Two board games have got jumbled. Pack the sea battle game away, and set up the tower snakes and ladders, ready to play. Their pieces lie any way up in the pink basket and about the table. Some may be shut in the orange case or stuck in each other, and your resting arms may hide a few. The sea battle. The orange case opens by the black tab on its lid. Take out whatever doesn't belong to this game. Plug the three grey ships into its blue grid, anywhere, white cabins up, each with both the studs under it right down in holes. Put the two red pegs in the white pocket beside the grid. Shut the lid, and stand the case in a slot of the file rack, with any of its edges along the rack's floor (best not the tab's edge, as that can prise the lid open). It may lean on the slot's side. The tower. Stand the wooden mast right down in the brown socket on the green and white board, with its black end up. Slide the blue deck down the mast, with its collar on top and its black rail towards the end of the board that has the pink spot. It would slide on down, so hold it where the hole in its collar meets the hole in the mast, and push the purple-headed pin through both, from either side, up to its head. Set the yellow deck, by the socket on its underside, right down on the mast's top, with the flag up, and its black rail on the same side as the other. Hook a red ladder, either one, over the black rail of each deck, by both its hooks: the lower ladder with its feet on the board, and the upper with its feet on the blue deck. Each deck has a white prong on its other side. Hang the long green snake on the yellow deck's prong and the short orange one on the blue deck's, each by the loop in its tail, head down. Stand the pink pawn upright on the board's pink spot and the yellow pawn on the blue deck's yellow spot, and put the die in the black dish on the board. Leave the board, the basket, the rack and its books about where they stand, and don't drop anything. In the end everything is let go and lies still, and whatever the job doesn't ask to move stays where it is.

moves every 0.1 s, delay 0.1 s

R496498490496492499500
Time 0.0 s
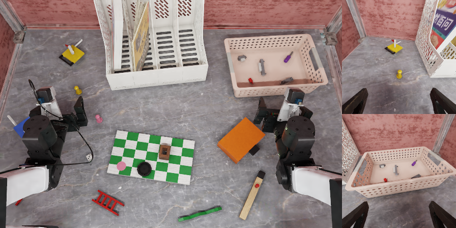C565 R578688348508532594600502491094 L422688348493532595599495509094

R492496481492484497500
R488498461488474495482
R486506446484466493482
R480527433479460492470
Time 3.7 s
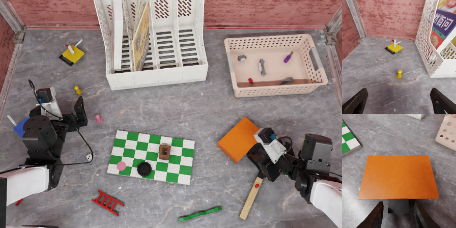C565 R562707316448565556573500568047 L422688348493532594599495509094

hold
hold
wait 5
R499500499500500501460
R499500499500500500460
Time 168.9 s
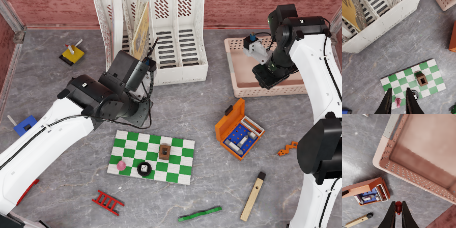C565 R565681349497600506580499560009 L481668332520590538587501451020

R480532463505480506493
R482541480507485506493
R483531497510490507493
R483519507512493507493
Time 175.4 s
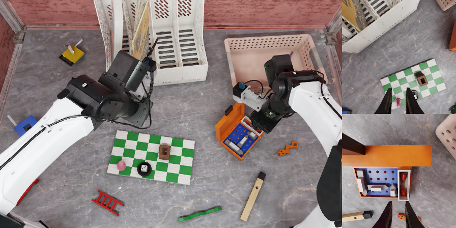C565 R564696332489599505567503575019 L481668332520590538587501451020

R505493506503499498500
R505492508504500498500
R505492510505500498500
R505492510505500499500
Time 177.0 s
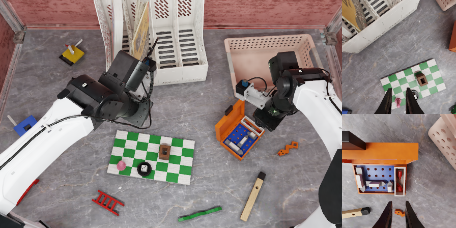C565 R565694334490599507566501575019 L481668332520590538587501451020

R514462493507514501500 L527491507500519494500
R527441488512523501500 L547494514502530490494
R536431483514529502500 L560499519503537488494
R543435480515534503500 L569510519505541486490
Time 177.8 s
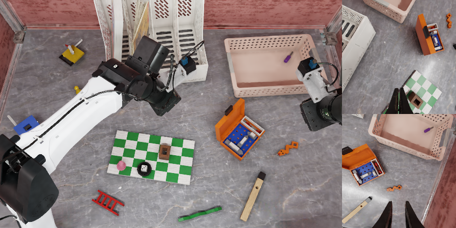C565 R586659325501589545594484529019 L509676341554582518545490411000

R509513498500512503500 L578519507515541478500
R503511506499506502500 L569518504514535480500
R501510506499504502500 L560516501513530481500
R501511505499503501500 L541505499510521486500
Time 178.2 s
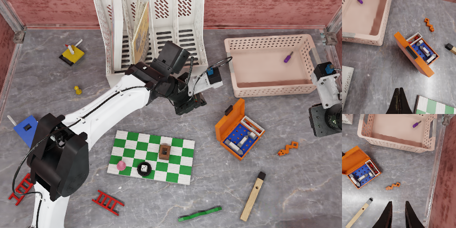C565 R588659324504589546597486520019 L528687343570572504512494401000

R501511504 L527496499508513489500
R500510503 L518490500506508492500
R500507503 L514490500504506493500
R499503502 L512492499503505495500
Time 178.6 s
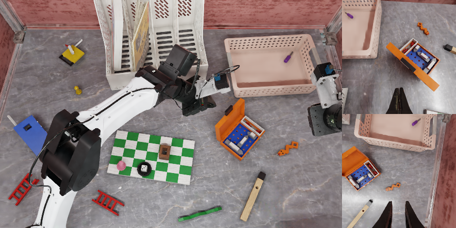C565 R589662324504589545597486518019 L532688343574567502504498400000

L511494499502504496500
L509496499502503497500
L506501498
L502505498
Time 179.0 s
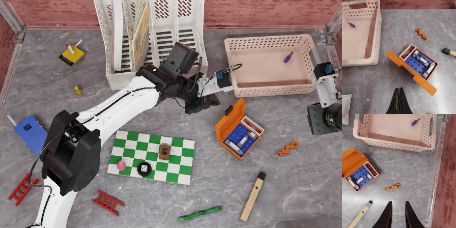C565 R589662325504589546598487517019 L535684343577564501500501400000

L500506500
L499504501
hold
hold
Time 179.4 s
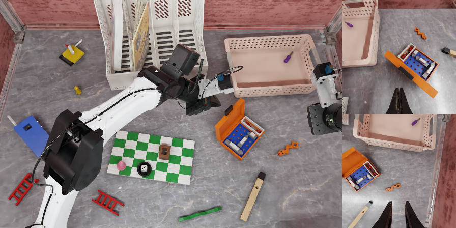C565 R589662325504589546598487517019 L535686343576565500500500400000

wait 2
L508506499
L517512498
L521510494
L521505491
L517498490499498500500
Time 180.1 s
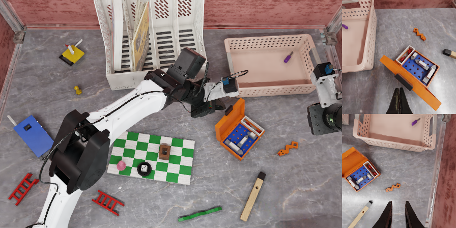C565 R589662325504589545598487517019 L540689340576565498497500400000

L515492492500497500500
L516493491500496500500
L517493490500496500500
L518495489500497500500
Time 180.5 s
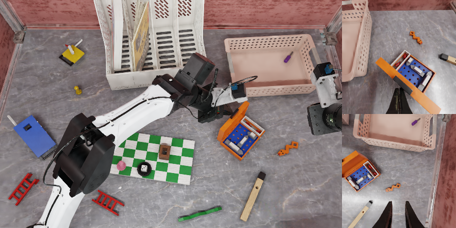C565 R589662325504589545598487517019 L545688336577564498497500400000

L517496489501497500500
L519501488501496500500
L522506486501496500500
L523515484500496500500
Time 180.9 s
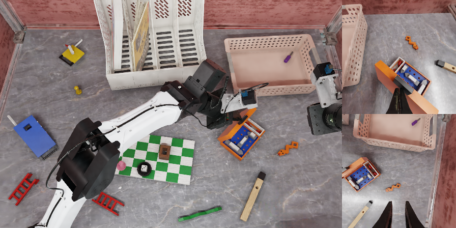C565 R589662325504589545598487517019 L551687332577563498497501400000

L521524483499496501500
L517534485498496502500
L515540487498496503500
L511538490499496503500
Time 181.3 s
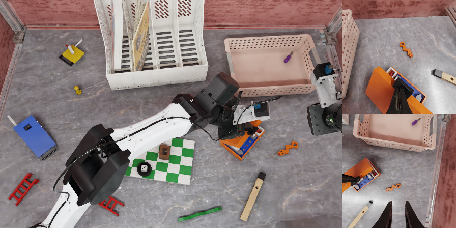C565 R589662325504589545598487517019 L559693325578563497496501400000

L509535493499495502500
L505529496499495502500
L503525499499495502500
L500519501500496502500
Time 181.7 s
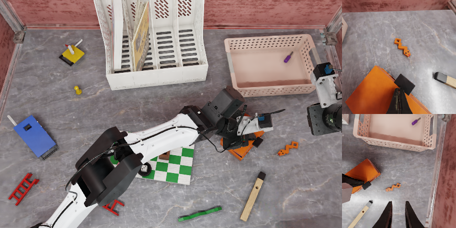C565 R589662325504589545598487518019 L562700322578563497496500400000

L498515502500496502500
L496512502499496502500
L496511501499496503500
L496512501499496503500
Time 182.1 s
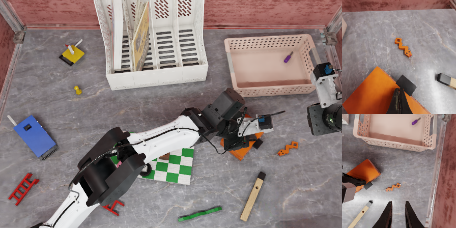C565 R589662325504589545598487518019 L562701323578562498497501400000

L496511501499496503500
L496510500499497503500
L497507500
L499504500
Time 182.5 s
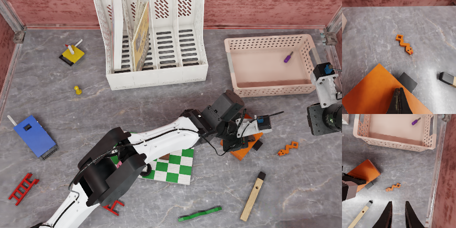C565 R589662325504589545598487518019 L561703323577564500499501400000

L499502500
L500502500
L500502499
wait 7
L499487501499498501500
L498472502499497501500
L489470498496483507524
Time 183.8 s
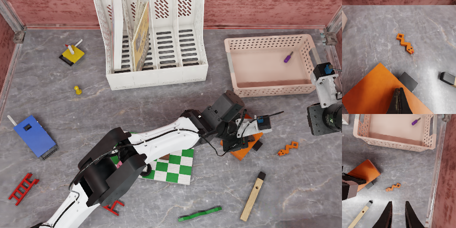C565 R589662325504589545598487517019 L561704323576565500501500400000

L481469495495471511524
L473472491494460514540
L468476492494455515540
L468481497495453514540
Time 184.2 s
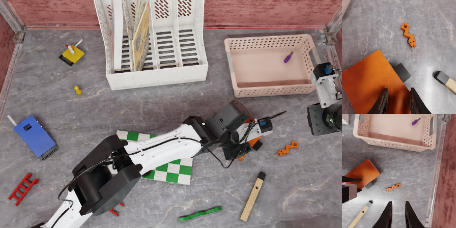C565 R589662325504589545598487517019 L556703317562577515529496404051

L467488502495453513540
L470492506496458512529
L473495508496462511514
L478494509498473508500
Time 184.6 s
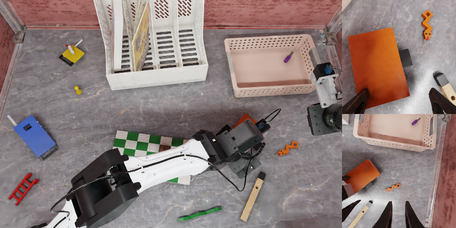C565 R589662325504589545598487517019 L551703314542585531562497422092

L485495510499482504500
L488495508500489502500
L493492506501494501500
L495492505501496501500
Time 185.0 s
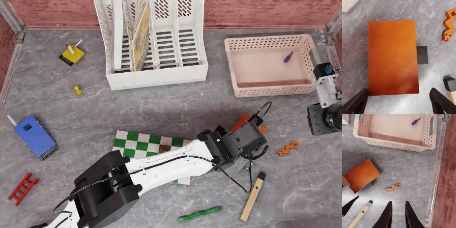C565 R589662325504589545598487517019 L548704316535587535572499431092

L496492505501497501500
L499491505
L501491505
L501494503
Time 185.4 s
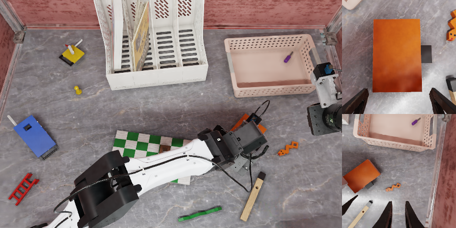C565 R589662325504589545598487517019 L547703317532588536574500433092

L501495501
L501496501
L501496500
L501496500
L501496500
L501496500
L501496501
L501496500
L501496500
L501496500
L501496500
L504505505
L508513510
L510520513
L511529515
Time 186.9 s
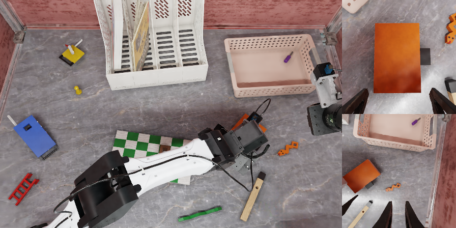C565 R589662325504589545598487517019 L549702318535586537574499433092

L505534511
L502533507
L502525505
L503519505
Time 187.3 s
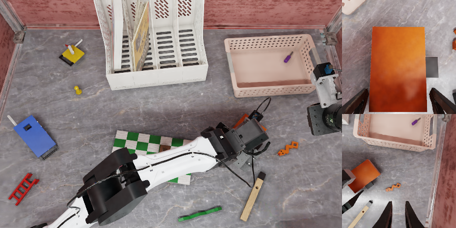C565 R589662325504589545598487517019 L550707320534586537575500433092

L503517504
L501517503
L500518502
L500518502
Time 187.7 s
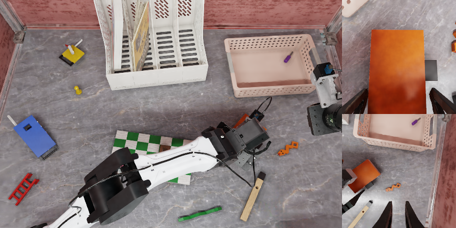C565 R589662325504589545598487517019 L551707321534586538575499433092

L500518502
L499517501
L499510500
L500503499
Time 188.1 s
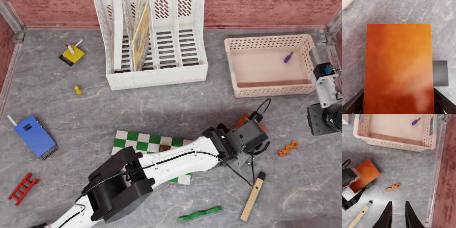C565 R589662325504589545598487517019 L550712322532587537574501433092

L501498499
hold
hold
hold
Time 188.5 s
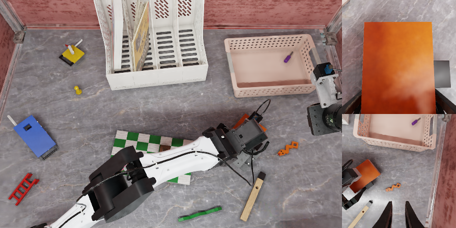C565 R589662325504589545598487517019 L551712322533587536574500433092

L500499500501499500460
L500499500501499500460
L500499500501499500460
L500499500501499500460
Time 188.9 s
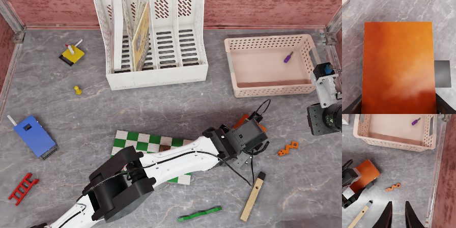C565 R589662325504589545598487517019 L551712322533587536574500433080

L500499500501499500460
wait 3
L499499501
hold
L499499501
L499499501
L498499501
L499499501
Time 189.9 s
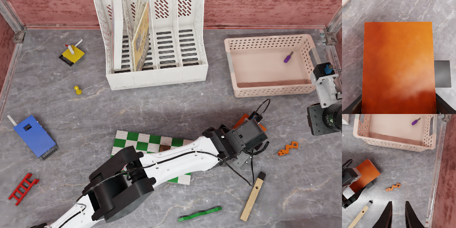C565 R589662325504589545598487517019 L551712322533587537574500433080

hold
hold
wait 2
R497490516506504499500 L500485501500501499490
R494480532512509497500 L501470501
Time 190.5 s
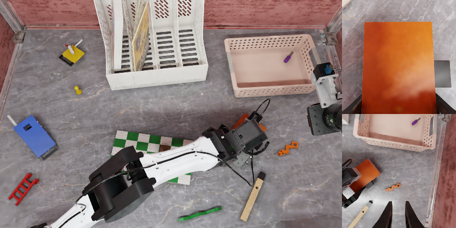C565 R589662325505589545598486517019 L551712322533587537575500433080

R486463548518511498500 L488447503503504492490
R483449558522513499500 L475425505505508485490
R478438558523512502508 L463409509508510476490
R474435553522510505508 L467397519511512468490
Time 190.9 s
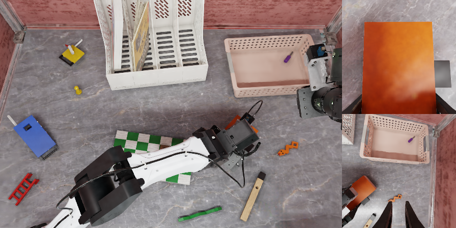C565 R581650338509580559598482509021 L537704320533587536573500432080

R469435544519507509513 L472399522513514463490
R464437538516505511509 L474407518513517464490
R457442528513502514515 L473415513513519465490
R450447521510499517511 L472416511514520464490
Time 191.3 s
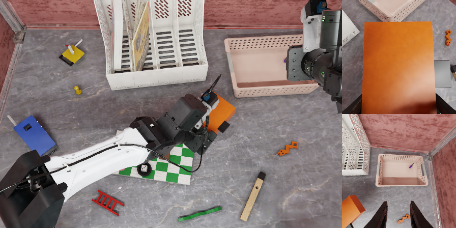C565 R568629351503567574599490505039 L518683327555573541569488429080

R443457511506496522517 L472413512516522463490
R436463505503493526512 L472409513518523462490
R428479496497489532511 L484414513519523463490
R422490490493487536505 L494421509520523465490
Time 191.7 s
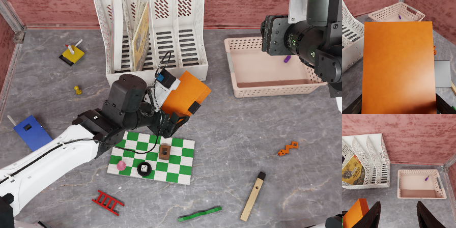C565 R549614353484560579599511512058 L501668336574552543561475425080

R424512483486487538500 L508438499517521473490
R427526480482488539500 L515450491514519481490
R441533481482491535500 L516459488512516486490
R453525481486494532500 L514465490510513489490
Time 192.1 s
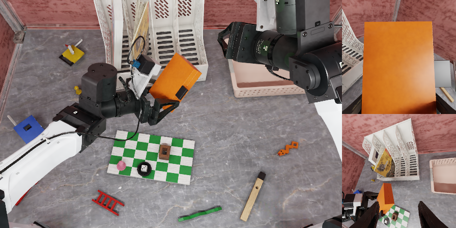C565 R528626346456565562588545516060 L501660338584537539550472418080

R465513483491497527500 L512468491509511491490
R471509483494497524500 L511470492508510492490
R479498491498498518500 L509473494507509492490
R485491498501498513500 L507476495506508494490
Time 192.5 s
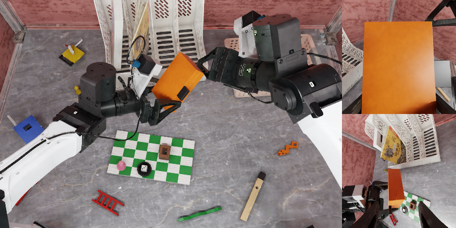C565 R521637339442563552577563508060 L502657337588532536545473415080

R490484504504499509500 L506480496505506495490
R493485504505499506500 L504485498504503497490
R494488502504499504500 L502491500
R495490501504499504500 L500497500
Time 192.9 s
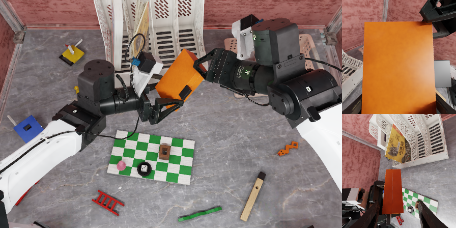C565 R519635340439559553574567509060 L504653336591526533539475411080

R496491501503499503500
R498494500502499502500
R499497501
hold
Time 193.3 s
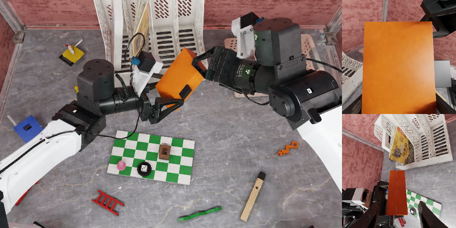C565 R518633340437556554572569511060 L504652336591526533539475411080

L499501501
L499502501
L499502501
L499502501
L499502501
L499502501
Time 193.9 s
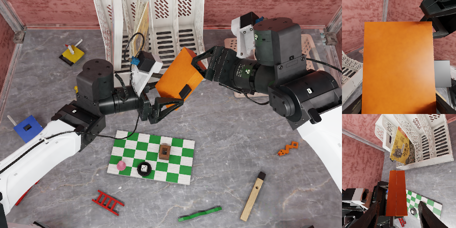C565 R518632340437556554571569511060 L504652336591526533539476411080

L499502500
hold
hold
R494503505501500499500
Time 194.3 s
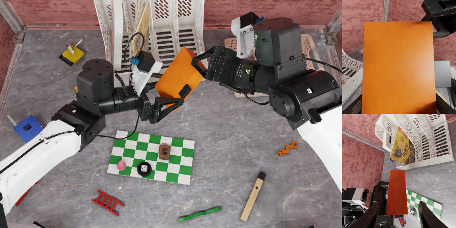C565 R518632340437556554571569511060 L504652336591526533540475412080

R487507510503499498500
R484509513503500498500
R484512515
R488513515
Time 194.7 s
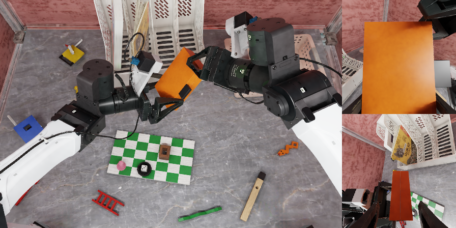C565 R514634341436556553571569514060 L504652336591526533540475412080

R490512515
R493509512
R495508509
R497507507
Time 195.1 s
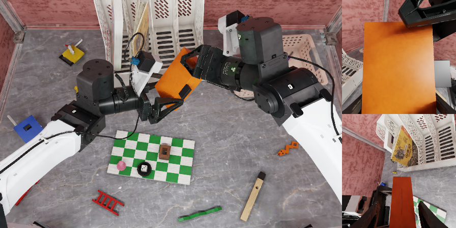C565 R512635344437555554572568515060 L504652336591526533540475412080

R498506505
R498507505
R498507505
R498507504
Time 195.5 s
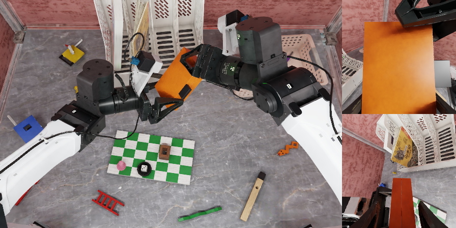C565 R512636344437555555572568515060 L504652336591526533540475412080

R499506503
R500503501
hold
hold
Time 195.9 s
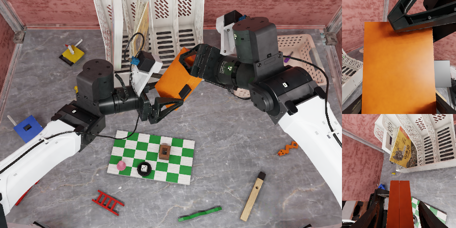C565 R512637345438555555572568514060 L504652336591526533540475412080

hold
R499502500498499500500
R498504501497499501500
R498503501
R500501500
R500497499
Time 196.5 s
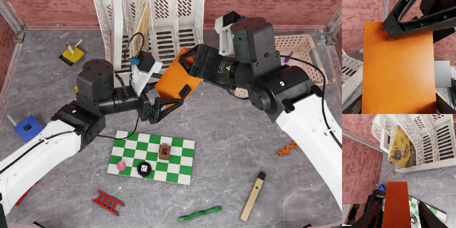C565 R511639346438557554573568512060 L504652336591526533540475412080

R500496498
R500496498
R500496498
R500496498
R500496498
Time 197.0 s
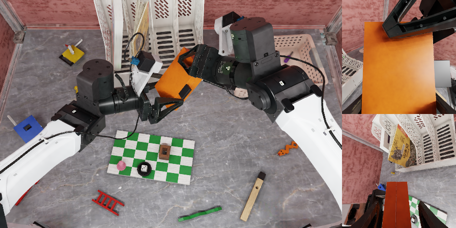C565 R511638346437557554572568512060 L504652336591526533540475412080

R500497499
R500498499
hold
hold
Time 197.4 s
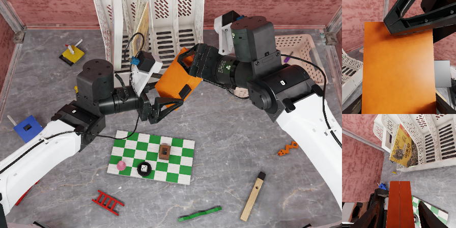C565 R511637345437556553572569513060 L504652336591526533540475412080

R501501500500500499460
R501500500501500500460
R501500500501500500460
R500499500501499500470
